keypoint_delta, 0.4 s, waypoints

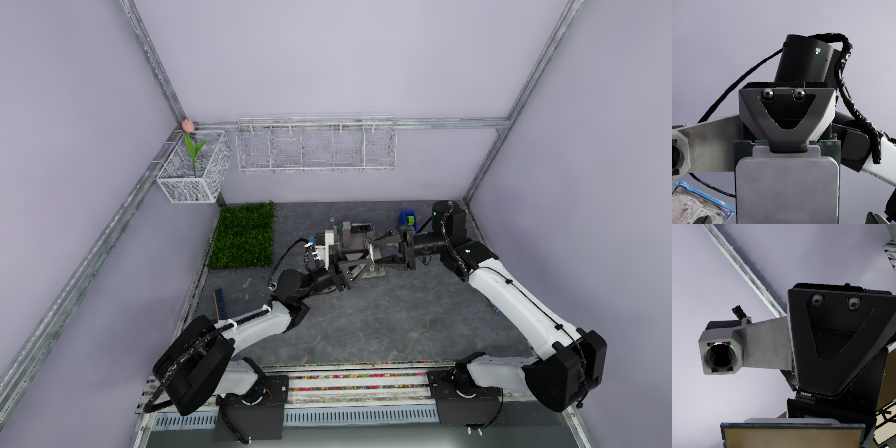R 98 539 353, -99 13 -10, 16 79 -59, 51. L 74 553 344, 89 -36 29, 1 -61 -79, 65. Camera 889, 0 77 63, 100 0 0

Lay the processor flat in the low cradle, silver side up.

R500499500506535476493469526 L510491505498496500496501508
